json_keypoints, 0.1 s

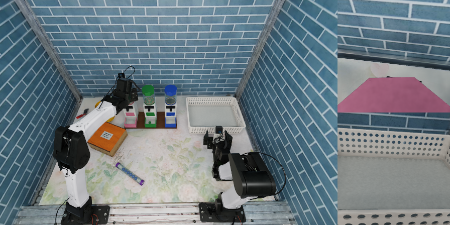R 363 -328 106, 98 -14 -17, -12 -99 12, 92. L 556 166 226, 85 15 -51, 17 -99 -1, 74. Camera -120 -62 867, 64 -1 -77, -1 -100 0
{"right": {"points": [246.1, -311.2, 126.9, 369.7, -272.2, 99.4, 356.6, -383.1, 112.6]}, "left": {"points": [454.1, 148.1, 287.7, 563.5, 119.5, 226.0, 547.9, 211.9, 226.6]}}

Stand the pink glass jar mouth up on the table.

{"right": {"points": [246.2, -311.2, 127.0, 369.8, -272.2, 99.5, 356.6, -383.1, 112.7]}, "left": {"points": [456.6, 150.5, 288.6, 563.8, 136.5, 228.1, 553.9, 197.6, 228.1]}}
